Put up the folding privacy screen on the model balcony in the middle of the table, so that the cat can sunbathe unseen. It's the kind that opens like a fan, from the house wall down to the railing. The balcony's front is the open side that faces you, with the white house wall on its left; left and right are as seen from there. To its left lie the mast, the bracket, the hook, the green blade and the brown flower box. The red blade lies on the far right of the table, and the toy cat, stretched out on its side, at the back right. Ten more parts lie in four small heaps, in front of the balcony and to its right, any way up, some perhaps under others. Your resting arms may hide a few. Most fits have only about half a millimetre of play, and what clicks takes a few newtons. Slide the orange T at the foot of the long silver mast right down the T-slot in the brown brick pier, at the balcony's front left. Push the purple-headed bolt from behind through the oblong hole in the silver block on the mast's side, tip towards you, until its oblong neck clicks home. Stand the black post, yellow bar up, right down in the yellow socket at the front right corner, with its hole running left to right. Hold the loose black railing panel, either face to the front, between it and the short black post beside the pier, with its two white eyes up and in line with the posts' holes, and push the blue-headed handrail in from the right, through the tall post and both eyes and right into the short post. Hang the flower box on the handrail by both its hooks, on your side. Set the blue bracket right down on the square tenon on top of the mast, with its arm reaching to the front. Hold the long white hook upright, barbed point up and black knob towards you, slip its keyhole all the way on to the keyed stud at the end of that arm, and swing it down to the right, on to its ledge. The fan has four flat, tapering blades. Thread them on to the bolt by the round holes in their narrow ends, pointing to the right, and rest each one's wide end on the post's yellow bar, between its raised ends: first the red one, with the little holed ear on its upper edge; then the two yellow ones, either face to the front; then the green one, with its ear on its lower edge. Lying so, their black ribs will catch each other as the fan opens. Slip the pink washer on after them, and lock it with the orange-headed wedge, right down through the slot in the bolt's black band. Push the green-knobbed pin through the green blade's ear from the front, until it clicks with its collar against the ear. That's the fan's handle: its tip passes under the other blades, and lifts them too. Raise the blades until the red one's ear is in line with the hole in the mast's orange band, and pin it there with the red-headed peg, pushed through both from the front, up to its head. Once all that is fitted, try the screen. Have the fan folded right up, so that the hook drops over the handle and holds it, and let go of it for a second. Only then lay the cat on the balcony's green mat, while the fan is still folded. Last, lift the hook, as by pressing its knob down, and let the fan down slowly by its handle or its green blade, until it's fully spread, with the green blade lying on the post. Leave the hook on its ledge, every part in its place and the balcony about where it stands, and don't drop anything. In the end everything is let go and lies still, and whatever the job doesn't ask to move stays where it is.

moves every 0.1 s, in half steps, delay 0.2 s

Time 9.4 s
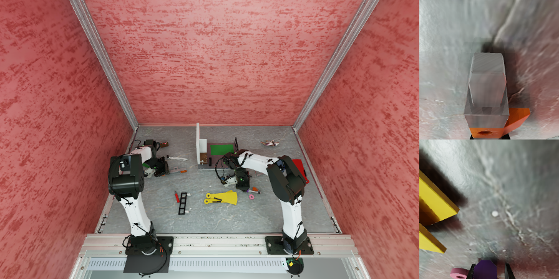C550 R549722345526595483516513598026 L442722370537593509478499598016

R500498497497500500483
R500498497497500500483
R500498497497500500483
hold
hold
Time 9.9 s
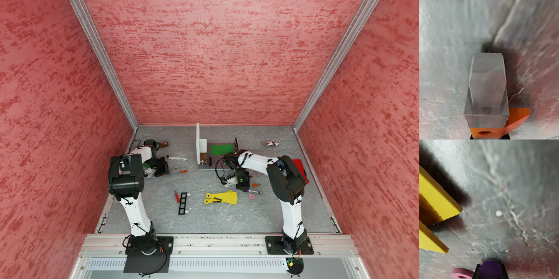C550 R549722344526595482516514598018 L442722370537593509478499598016

hold
R499500504
R499500504
R499498504
R499500504
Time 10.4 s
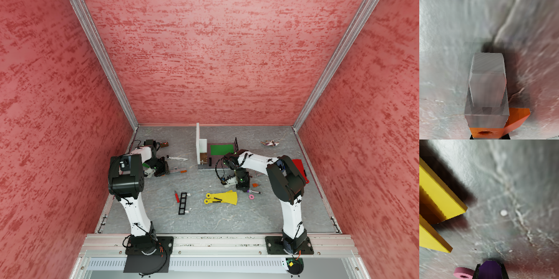C550 R549722344527595481516515598018 L442722370537593509478499598016

R499500504
R499500504
R499500504
R499500504
R499500504
R499500504
R499500504
R499500504
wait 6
R495470496500506503490 L502500494497500500490
R492440491497510503490 L502500489493500499490
R493440486497510503490 L501500487493500499490
R489426491498518509490 L495472493497504503490
R484414494501524514490 L489444498501506508490
R474424509503536521490 L495420490508510512490
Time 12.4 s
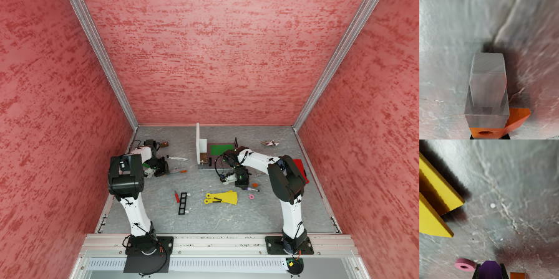C550 R547719345524595481518515597017 L442722370537593509478500598016

R469444518502544525490 L499400492518514516490
R470460516499546526490 L516404479534520519490
R470466513496546526490 L530424460540526521490
R473474503494536519490 L526456464531522516490
R471472506493538520490 L523466483535522517490
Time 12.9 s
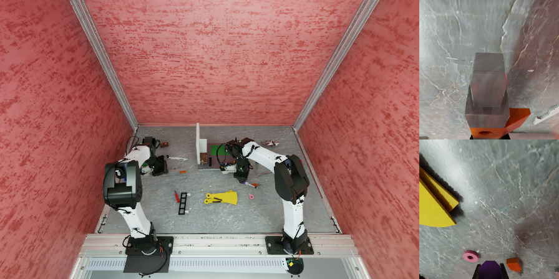C550 R542709352506598481538515591017 L444710361529595511487492599016

R467472511492540525490 L523466501541524520490
R464468517489546528490 L528462511548528524490
R463470518488546529490 L533450529553530522490
R457468519485546529490 L533446553557528520490
R454466516484544531490 L534444561558526519490
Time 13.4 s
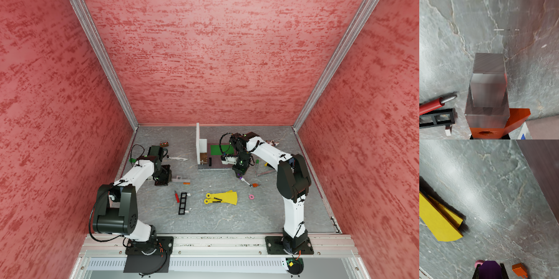C550 R538705356490598481554521582017 L451708351523596518504480598016

R450460518482544532490 L540438564559526517490
R449456516482544532490 L545432564561526516490
R443446517481542537490 L550422565562524514490
R440440517480542538490 L551416563562524511490
R436434519477540541490 L552408559566522510490
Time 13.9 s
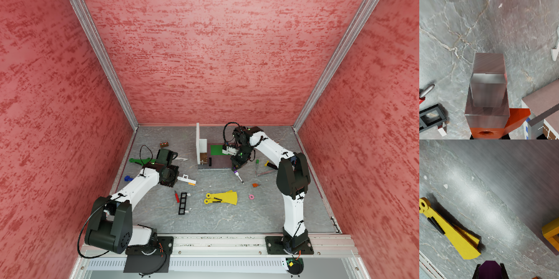C550 R531699363469593481568536564017 L459703354519591537526460588016

R433428519476540543490 L555402556567520508490
R433424516472536544490 L557392550571520506490
R434418514471534546490 L559384548573518505490
R438412513469532547490 L558374543574516501490
R443408511468530546490 L561368537575516499490
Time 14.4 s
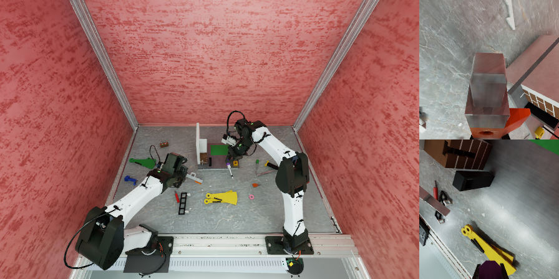C550 R521688368445582483570556544017 L470695355521580555544441568016

R447400509465526546490 L562358530578514493490
R447396509464524548490 L561352521577512490490
R454392505461520548490 L556344512577510485490
R459390501459516550490 L554336505578508480490
R469416499469510539490 L535360512562502480490
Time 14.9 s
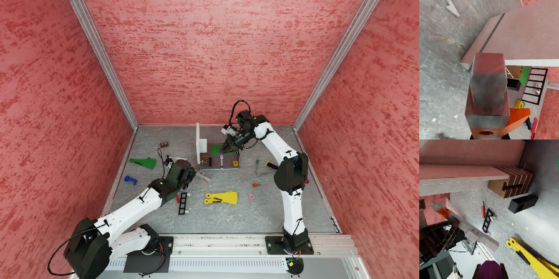C550 R512671372422561483558579519017 L482682353531559575556425536016

R473416503476508537490 L533354502561500476490
R474410512480506538490 L532346491563500473490
R476422500487504534490 L530354481559502472490
R481440486490500526490 L522364484550500470490
R487460473491498516490 L510382495541496472490
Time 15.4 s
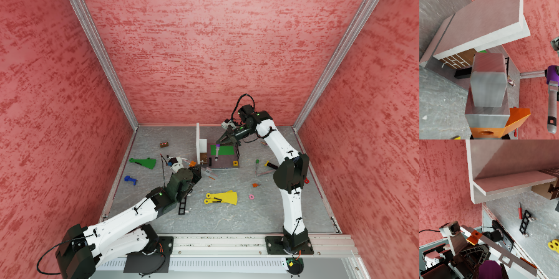C550 R507657375411542483542590503017 L490669347541537584554417510016

R489454467498496514490 L507396498534496474490
R491442465504496514490 L505404497531498474490
R492438464507496514490 L507408495528498474490
R489442464507494514490 L507408495528498474490
R488448463504494514490 L507408495526498473490
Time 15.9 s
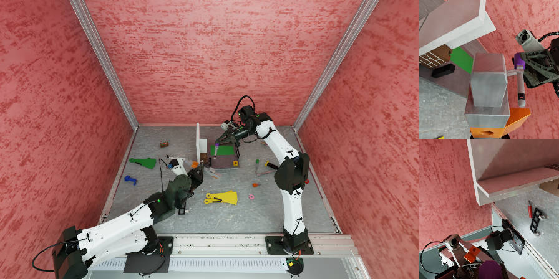C550 R507659374410540481541591496018 L492663344543527586551414501016

R486452461504494514490 L505408497526498473490
R488456465504494511490 L503412500525498474490
R488452471506494511490 L502416504522496474490
R490452475508494512490 L500418506521496476490
R490452478508494512490 L500420506520496477490
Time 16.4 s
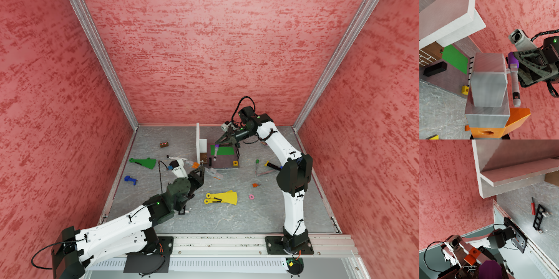C550 R507658371410539481541591495018 L493661342545523586550413497016

R490452478508494512490 L500422506520496477490
R491452476508494512490 L500422506520496477490
R491454479508496512490 L502424504520498477490
R495464485506496508490 L502432504516498479490
R498486493 L503444503512500484490
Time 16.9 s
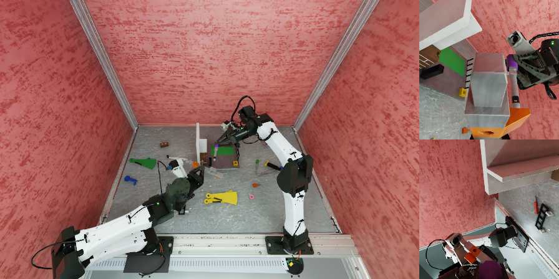C550 R506655370409537480538592497018 L493659343545520587548412495016

R499506502 L503458503509500487490
R499514504 L503474500505500491490
R499514504 L503492500
R499514504
R499514504
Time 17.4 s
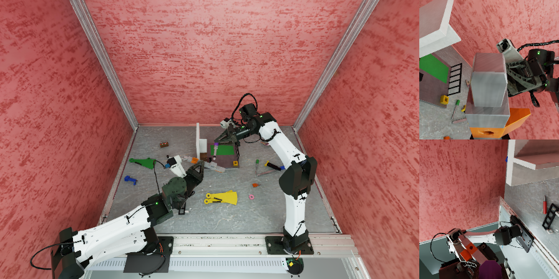C550 R506650368408534480535594500017 L493651343545510589541409490016

R499512504
R499512504
R499510504 L502504501
R500506503 L500504500
L500504500
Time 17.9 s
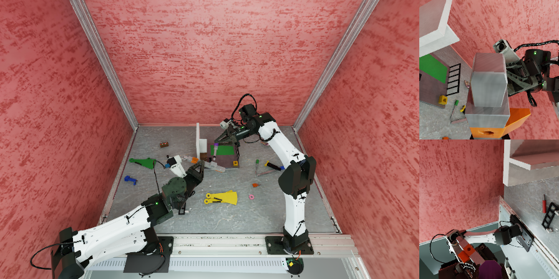C550 R506651368408534479536593499017 L493650343545510589540409490016

L500506500
L500506500
L500504500
L500504500
L500504500
L500504500
L500504500
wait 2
